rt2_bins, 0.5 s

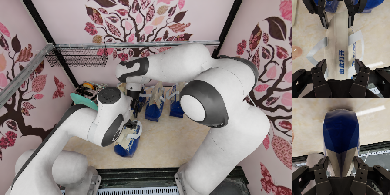R 296 37 222, -58 16 -80, -27 -96 0, 52. L 194 54 274, 21 0 -98, -27 -96 -6, 58. Camera -133 -54 881, 65 -1 -76, -2 -100 -1

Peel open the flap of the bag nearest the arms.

0 128 129 128 128 128 128 219 135 149 176 128 127 128 80
